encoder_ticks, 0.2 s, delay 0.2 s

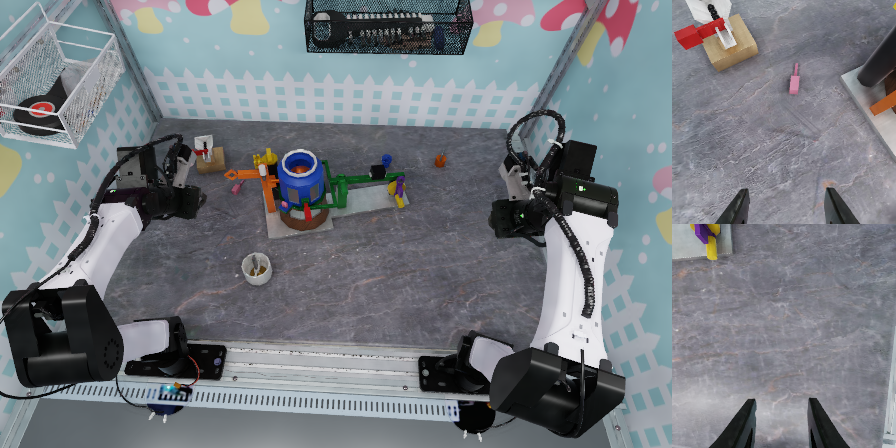R joints -16 62 70 -71 -12 -22, 238 -337 230, 48 8 -87, 15 -99 -1, 32. L joints 8 66 47 -30 13 16, 322 311 151, 66 -14 -74, -21 -98 -1, 45. Camera -198 -32 845, 56 2 -83, 5 -100 1
1862,2750,2849,1235,1908,1801,32,2138,2794,2580,1710,2198,2225,45

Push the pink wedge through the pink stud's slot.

1862,2750,2849,1235,1908,1801,33,2130,2956,2560,1893,2256,2268,36
